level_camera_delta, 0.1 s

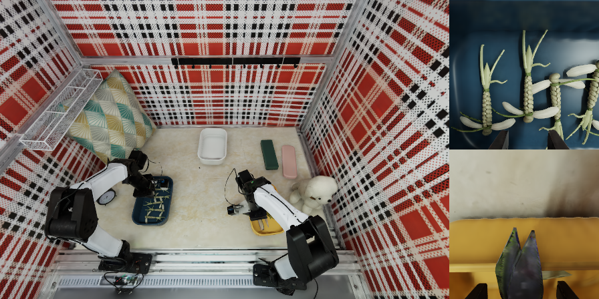R 138 822 289, 19 98 5, -14 -2 99, 51. L -346 837 381, 19 98 0, 4 -1 -100, 28. Camera 892, 0 79 61, 100 0 0

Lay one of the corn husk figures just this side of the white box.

R500500500500500500499 L507505505503499499501
